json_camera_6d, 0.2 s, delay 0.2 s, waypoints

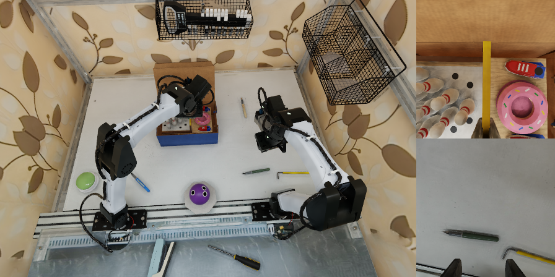R 216 27 830, -5 33 94, 95 -28 14, 40. L -74 -111 894, -3 0 100, 100 -4 3, 6. Camera 889, -1 -48 -88
{"right": {"position": [0.216, 0.027, 0.830], "rotation": [-0.315, -0.901, 0.297, 0.948, -0.283, 0.145], "gripper": 0.040}, "left": {"position": [-0.074, -0.111, 0.894], "rotation": [-0.035, -0.999, 0.001, 0.999, -0.035, 0.035], "gripper": 0.006}}

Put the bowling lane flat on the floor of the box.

{"right": {"position": [0.215, 0.027, 0.830], "rotation": [-0.311, -0.905, 0.291, 0.949, -0.280, 0.143], "gripper": 0.040}, "left": {"position": [-0.074, -0.101, 0.912], "rotation": [-0.042, -0.999, -0.017, 0.999, -0.043, 0.015], "gripper": 0.000}}
